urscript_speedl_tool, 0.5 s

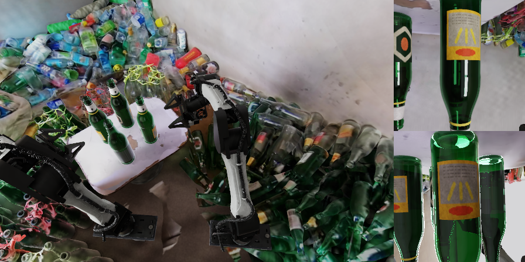R -94 718 519, -87 44 -25, 26 -4 -97, 93. L -426 682 393, 48 43 76, -85 1 53, 94. Camera 853, 2 85 53, 100 -2 0

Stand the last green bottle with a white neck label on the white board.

speedl(in_tool([0.000, 0.001, 0.000, 0.00, 0.01, -0.01]), a=5) # right
rq_move(0) # right
speedl(in_tool([0.000, 0.000, 0.000, 0.00, 0.00, 0.00]), a=5) # left
rq_move(1) # left
